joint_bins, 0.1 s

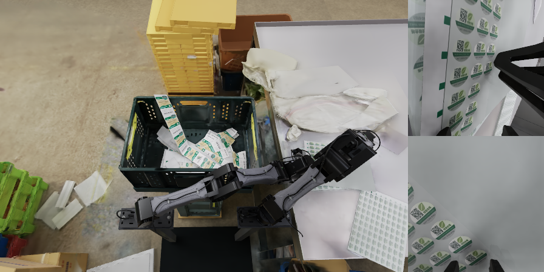R joints -57 121 79 -46 0 -8, 214 -551 32, 2 -2 -100, -75 -66 0, 28. L joints -74 169 144 -7 7 -86, 174 -481 35, 10 -84 -53, 6 -53 85, 45. Camera -158 1 1008, 48 0 -88, -1 -100 -1

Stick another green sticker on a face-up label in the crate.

128 129 128 129 128 128 78 128 128 128 128 128 128 125
